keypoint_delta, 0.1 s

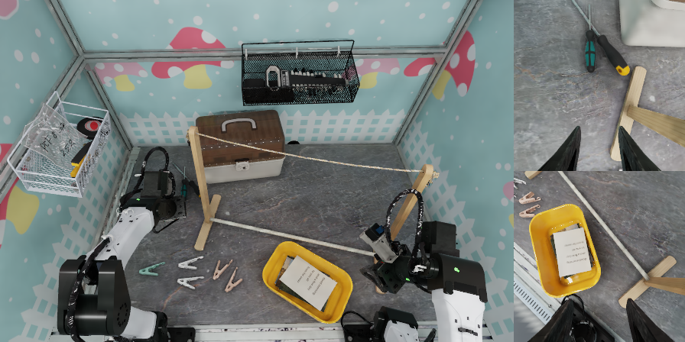R 290 728 258, -39 83 40, 76 5 64, 59. L -259 813 473, 7 85 52, 99 -13 10, 42. Camera 930, 0 79 61, 100 0 0

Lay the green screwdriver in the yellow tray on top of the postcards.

R501492500502503507509494512 L488510585496529448486522443
